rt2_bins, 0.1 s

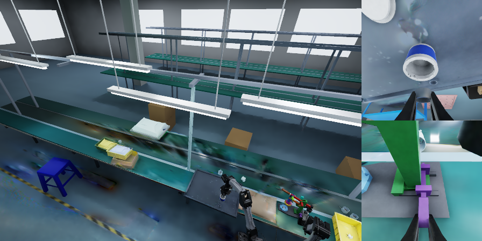R 342 -280 30, 81 -6 -58, -8 -100 -1, 14. L 316 485 106, -14 16 -98, -53 -84 -6, 20. Camera -861 589 1754, 80 25 -54, 30 -95 0

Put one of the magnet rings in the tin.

0 128 128 128 128 128 128 235 130 130 127 128 128 126 219
